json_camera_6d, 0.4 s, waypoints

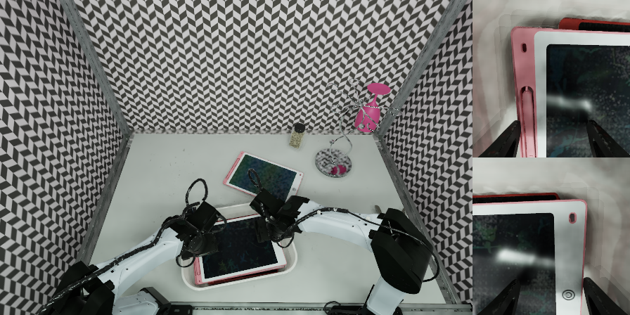R 108 251 876, -12 45 89, 98 -10 18, 64. L -108 289 842, 6 46 89, 97 -24 6, 63. Camera 882, 0 -63 -77
{"right": {"position": [0.108, 0.251, 0.876], "rotation": [-0.174, -0.887, 0.428, 0.978, -0.104, 0.182], "gripper": 0.064}, "left": {"position": [-0.108, 0.289, 0.842], "rotation": [-0.242, -0.856, 0.456, 0.968, -0.244, 0.057], "gripper": 0.063}}

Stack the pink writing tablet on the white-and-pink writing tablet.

{"right": {"position": [0.083, 0.210, 0.809], "rotation": [-0.174, -0.877, 0.448, 0.921, 0.016, 0.390], "gripper": 0.064}, "left": {"position": [-0.085, 0.234, 0.789], "rotation": [-0.231, -0.868, 0.440, 0.932, -0.327, -0.155], "gripper": 0.063}}
